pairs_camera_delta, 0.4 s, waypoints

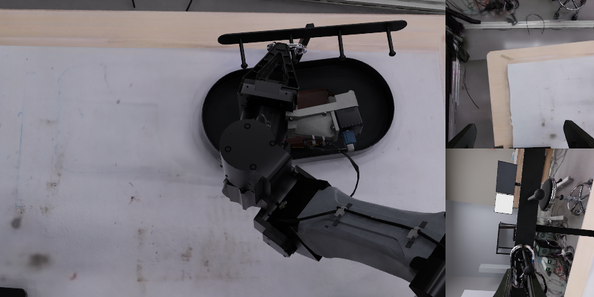R 73 -117 747, 24 -90 37, 8 39 92, 17. L -371 -136 587, -1 -20 98, 100 8 3, 92. Camera 863, 6 -29 -95

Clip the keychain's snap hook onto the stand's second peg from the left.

R: position x=-4 y=+5 z=+13 rotation rx=-1.9 ry=+2.5 rz=-0.8 grip=-17 | L: position x=+0 y=+0 z=+0
